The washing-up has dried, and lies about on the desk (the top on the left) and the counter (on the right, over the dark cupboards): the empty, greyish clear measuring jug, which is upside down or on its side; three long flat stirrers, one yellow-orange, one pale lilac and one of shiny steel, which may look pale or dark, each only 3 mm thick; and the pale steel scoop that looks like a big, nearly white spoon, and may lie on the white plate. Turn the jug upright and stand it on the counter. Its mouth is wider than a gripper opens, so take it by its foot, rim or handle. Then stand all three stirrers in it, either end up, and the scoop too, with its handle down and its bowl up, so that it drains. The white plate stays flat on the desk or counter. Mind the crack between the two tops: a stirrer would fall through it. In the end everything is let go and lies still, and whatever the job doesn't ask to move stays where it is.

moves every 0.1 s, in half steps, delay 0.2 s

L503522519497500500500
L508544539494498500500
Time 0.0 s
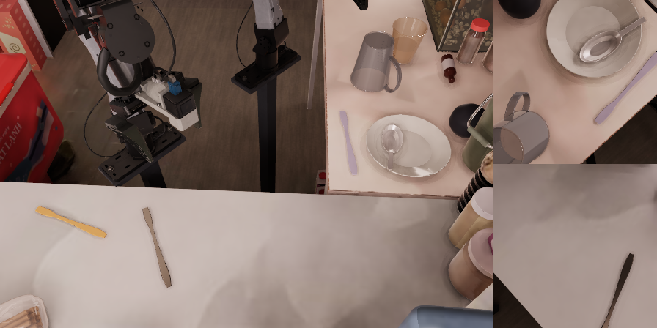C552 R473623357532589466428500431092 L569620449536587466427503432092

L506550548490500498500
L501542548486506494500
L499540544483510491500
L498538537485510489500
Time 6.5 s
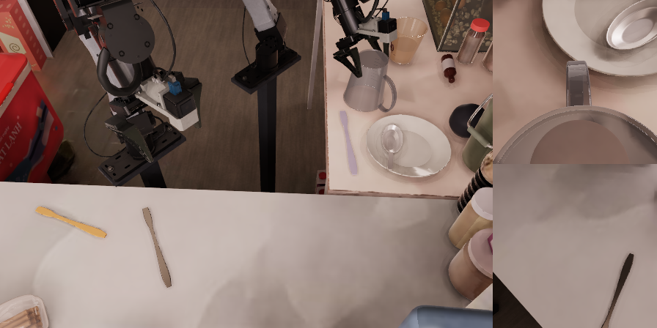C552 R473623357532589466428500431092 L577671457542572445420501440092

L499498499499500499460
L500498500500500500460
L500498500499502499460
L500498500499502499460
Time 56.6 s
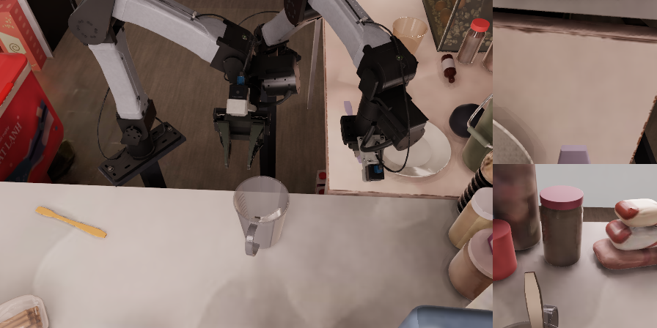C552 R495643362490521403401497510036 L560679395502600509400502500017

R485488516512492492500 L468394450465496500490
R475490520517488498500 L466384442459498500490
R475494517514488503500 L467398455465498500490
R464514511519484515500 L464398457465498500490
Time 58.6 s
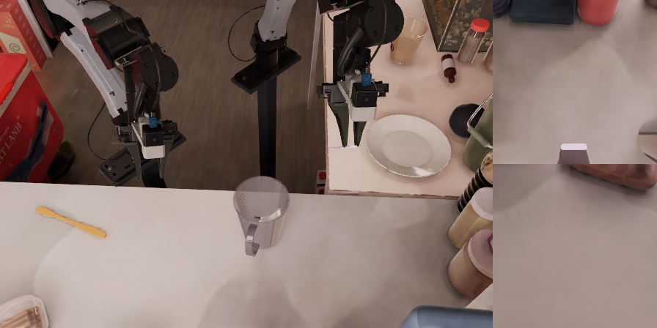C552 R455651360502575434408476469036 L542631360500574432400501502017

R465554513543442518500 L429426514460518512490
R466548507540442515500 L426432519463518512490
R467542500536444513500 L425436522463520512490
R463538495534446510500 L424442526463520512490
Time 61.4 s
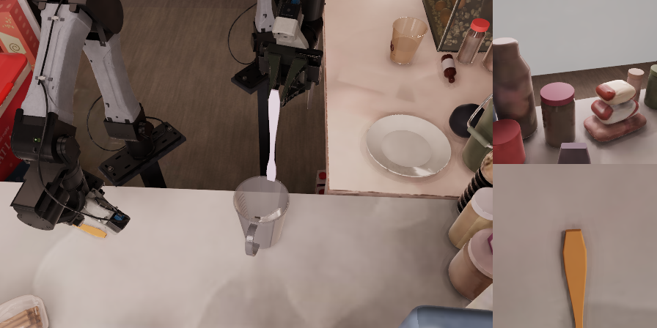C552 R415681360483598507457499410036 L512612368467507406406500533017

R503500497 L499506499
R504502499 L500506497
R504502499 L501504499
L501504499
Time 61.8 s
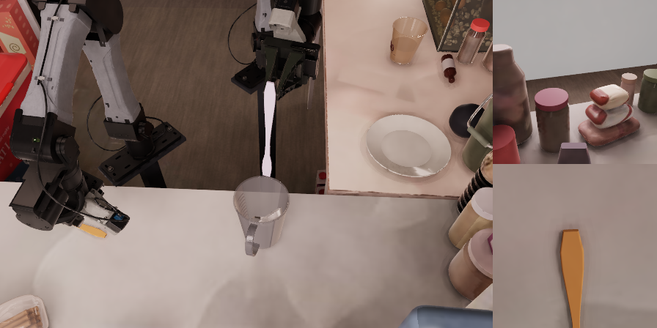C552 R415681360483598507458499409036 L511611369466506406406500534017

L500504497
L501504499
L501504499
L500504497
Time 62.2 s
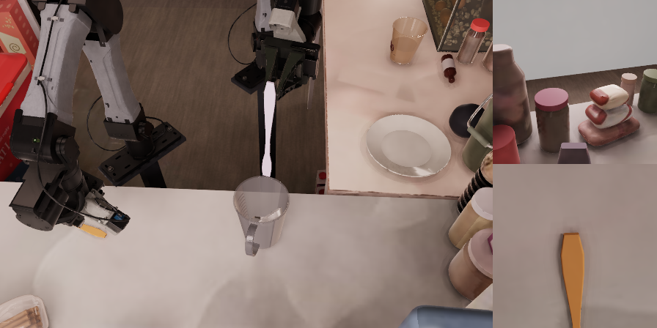C552 R415681360484598507458499409036 L511611369466506406406500534017

L501504499
L501504499
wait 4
R500522503500498500510 L500532497
R500542503501498501510 L502562496
R502552514506496500505 L502574496
R504560529513496499500 L502586490
R502558526510496499500 L502590490
R502552526508496500500 L503586492
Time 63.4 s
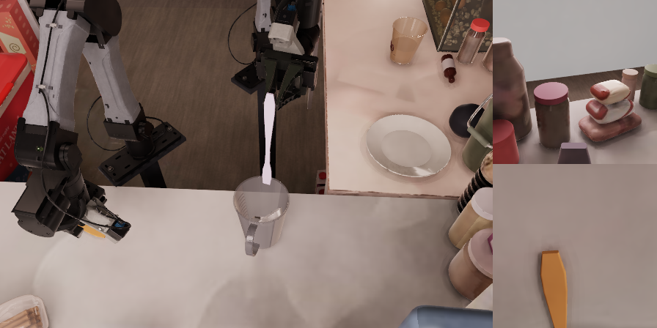C552 R415686357483599503458496409046 L511618369466505406406501534017

R502548528510496499500 L502590493507498502490
R500544527510496499500 L502584493
R500542527510496499500 L503580492
R500532527508498500500 L503560492506498500490
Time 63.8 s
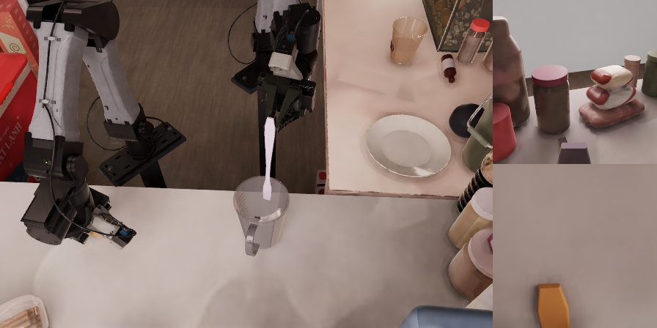C552 R415693357483599503459496409046 L511631369466505406406501534017

R500522527508498500500 L502550493
R502516526508498500500 L502538493
R502516526508498500500 L502542493
R502516526508498500500 L503544494
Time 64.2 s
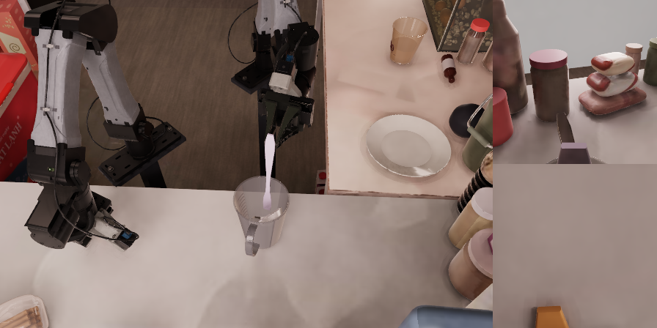C552 R415696357483599504460496409046 L511640369466505406406500534017

R500516527508498500500 L502538496
R500516527508498500500 L503530494
R500516527508498500500 L503528494
R502516526508498500500 L503528494
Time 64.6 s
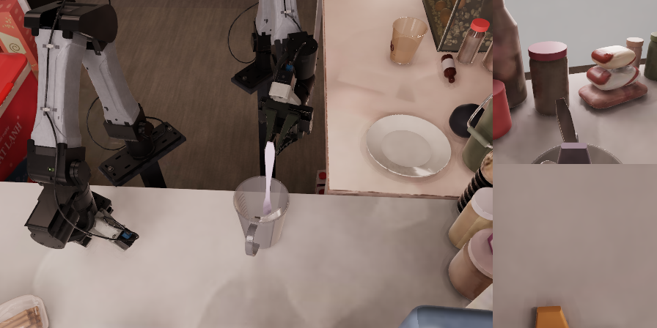C552 R415696357483599504460496409046 L511644369466506406406500534017

R502516526508500500500 L503530494
R500516527508500500500 L503526494
R500516527508498500500 L502520496
R500516527508498500500 L502512496
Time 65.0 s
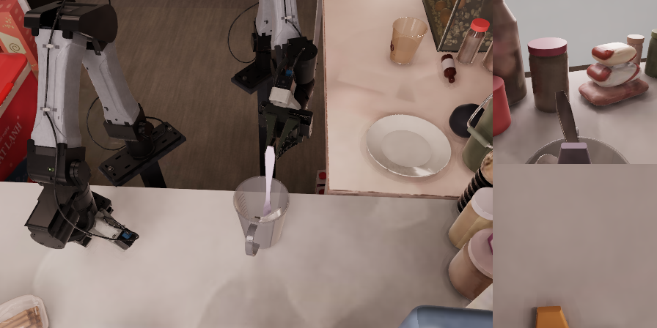C552 R415696357483599504460496409046 L511647368466506406406500534017

R502516526508498500500 L502510496
R502516526508500500500 L502510496
R500516527508500500500 L502510496
R502516526508500500500 L502510496
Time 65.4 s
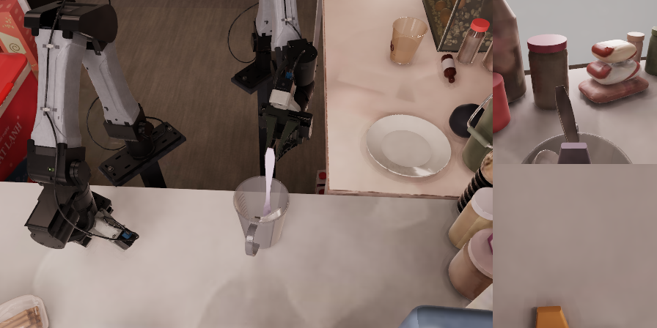C552 R415696357483599504460496409046 L511648368466506406406500534017

R502516526508498500500 L503506497
R500516527508500500500
R500516524508500500500
R500516524508498500500
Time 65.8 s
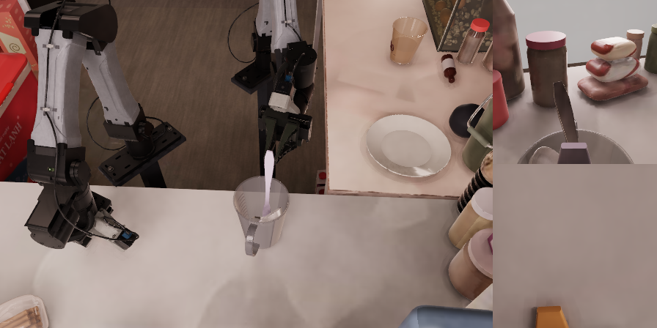C552 R415696357483599504460496409046 L510649368465507406406499535017

R500516527508500500500
R502516526508500500500
R500516524508500500500
R500516524508500500460 L500500500500500500519
R500516527508500500460 L500498500500500500519
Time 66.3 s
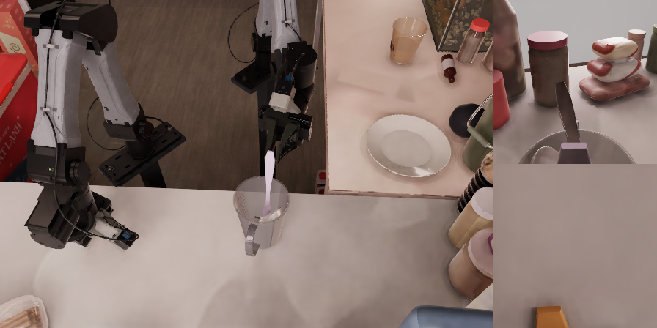C552 R415696357483599504460496409046 L511649368466507406406499534017

R500516524507500499478 L500498500500500500516
R500514524507500499485
R500514524506498500485
R500514524506498500485
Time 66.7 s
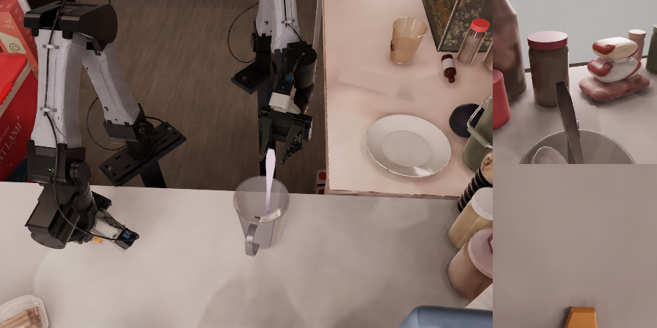C552 R415696357483599504460497409016 L511649368466507406406499534035

R500514524508500500490
R500514524508500500490
R500514524508500500490
R500514524508500500490
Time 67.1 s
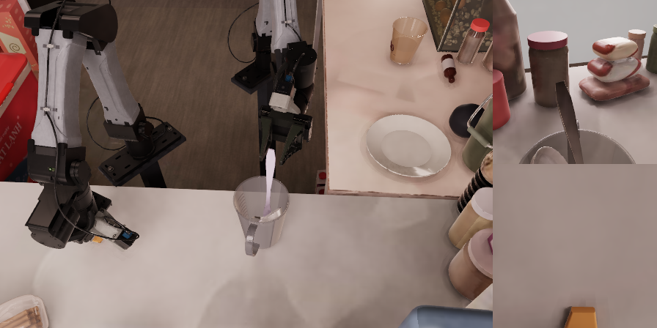C552 R415696357483599504460497409016 L511649368466507406406499534035

R500514524508500500490
R500514524508498500490
R499514523508500500490
R500514524508500500490
R503476524507500499490 L509478527
R503438524507500499490 L519460553500502500500
R519416512497502494490 L521444573499500499500
R528400477476504492490 L522432577494500497500
R539408478475506488490 L516446574496500496500
R556420484477506481490 L511466574500498494500
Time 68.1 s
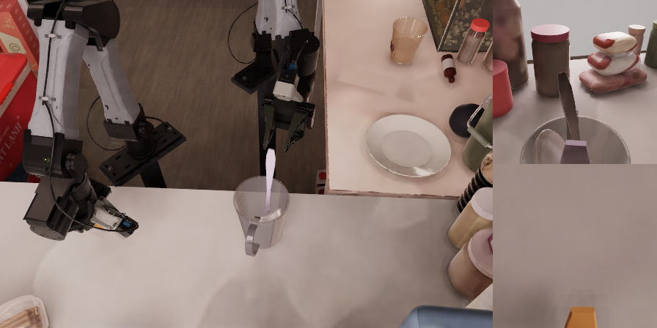C552 R416689362486598510459503409016 L513646375468510406405497532035

R566424486477508478490 L508476577505496493500
R573424488474510475490 L506478578505494493500
R554442488478508482490 L507476553499496493500
R556442490480510481490 L508482550500494492500
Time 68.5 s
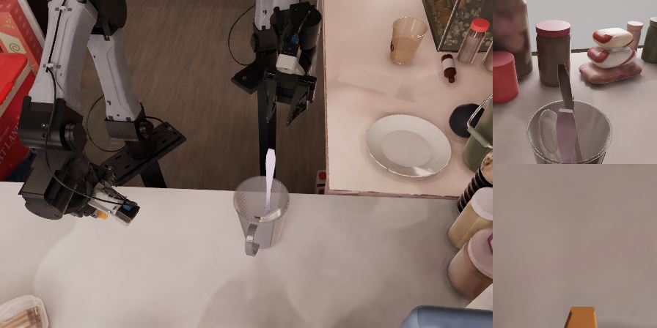C552 R424677361494600502457499410016 L514642387470515406405496530035

R563438494481510476490 L509498557506490492500
R574426492477510472490 L510494570508486490500
R557440491478510479490 L513486547499488490500
R558440496480510478490 L516486545499488490500
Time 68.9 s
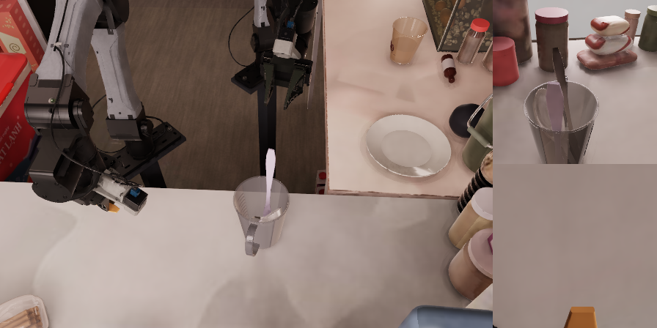C552 R431672360502600495454497411016 L514641395471520406404495528035

R565438500483510475490 L516502550506488492500
R577426498479512471490 L514500563509486492500
R579422498477512469490 L514490542500490492500
R579422501477514469490 L512490519496492493500
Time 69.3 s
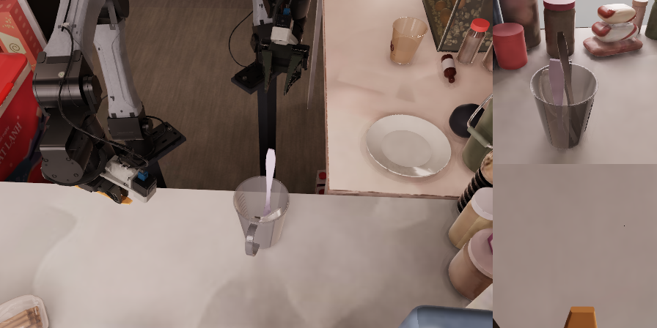C552 R441663359513598485450493413016 L514640406477526406403496523035

R578424502479514468490 L513502505499494496500
R579424501477516466490 L510506505
R578422499477516466490 L507506505
R575426502480516467490 L507504505
